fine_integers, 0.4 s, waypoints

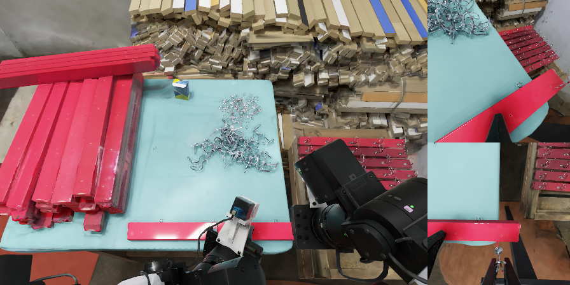R 147 -163 85, 16 3 -99, 1 -100 -3, 10. L 148 -65 30, 60 -52 -60, -50 -84 23, 0. Camera 56 5 569, 48 1 -88, 1 -100 0
14672,-16332,8468,-31032,-171,-2453,1049,14826,-6503,2968,24266,-5267,10830,0

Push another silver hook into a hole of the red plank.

14841,-16619,8336,-31348,-52,-2568,0,14847,-5838,2250,24712,-5480,10625,0
